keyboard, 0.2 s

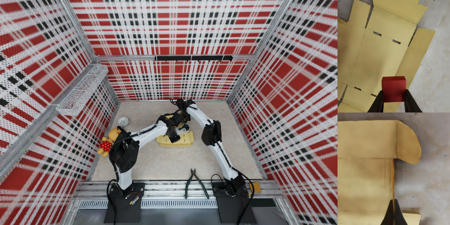R 117 764 516, -2 100 7, 100 2 0, 2. L 46 708 342, 28 96 9, 38 -3 -93, 30. Camera 799, 0 77 64, 100 1 0

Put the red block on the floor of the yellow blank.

R> x2 L> d3 f2 w5 e3 l1 x11
